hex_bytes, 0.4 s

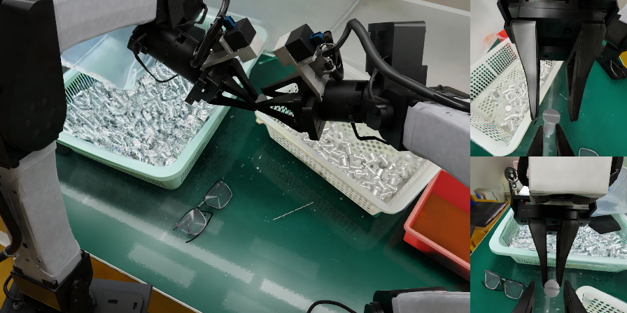R 47 407 395, -87 33 37, 38 -5 92, 27. L 24 426 408, 82 47 -31, -36 1 -93, 11. Camera 611, 0 82 58, 100 0 0

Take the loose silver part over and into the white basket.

8027F67FB7F9809808B507FB7FF803800800800EF2
